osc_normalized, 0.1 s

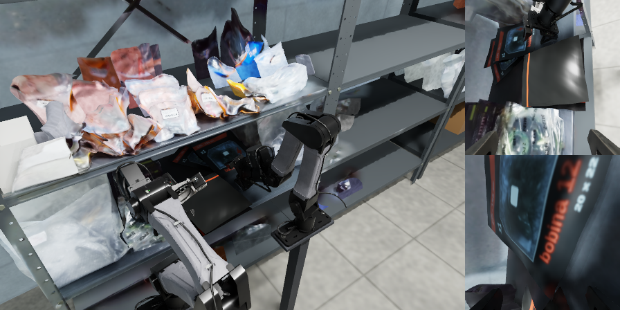R 327 -165 42, 87 16 -47, -43 -25 -87, 76. L 131 127 227, 46 -68 -58, -83 -10 -54, 84. Camera -467 357 856, 66 -43 -61, -55 -84 0

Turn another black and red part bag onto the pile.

[-0.005, 0.001, -0.021, -0.003, 0.012, 0.001, -0.66, 0.000, 0.000, 0.000, 0.000, 0.000, 0.000, -0.84]
